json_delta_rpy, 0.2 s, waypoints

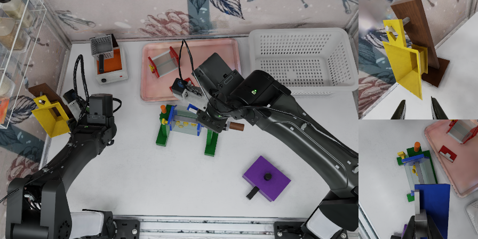R 283 -1 270, 27 35 -90, 89 -44 10, 14. L 327 418 142, 40 79 -47, 75 -57 -34, 31. Camera -11 7 905, 40 8 -91, 2 -100 -8

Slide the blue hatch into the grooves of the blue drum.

{"right": {"position": {"x": -28.5, "y": 34.0, "z": 0.9}, "rotation": {"roll": -1.4, "pitch": -0.3, "yaw": 5.7}, "grip": 0.00}, "left": {"position": {"x": 0.0, "y": 0.0, "z": 0.2}, "grip": 0.34}}
